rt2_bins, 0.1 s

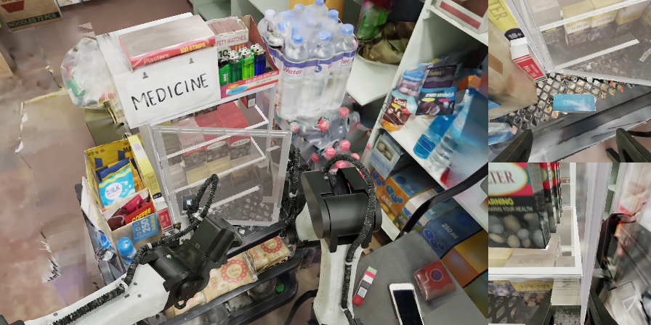R 442 -248 86, 97 17 -17, 17 -99 -2, 30. L 264 -26 132, 71 -12 -70, -18 -98 -1, 80. Camera -127 -4 855, 60 -20 -77, -30 -95 1

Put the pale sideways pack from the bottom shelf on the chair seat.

0 128 128 128 128 128 128 176 128 128 128 128 128 128 38
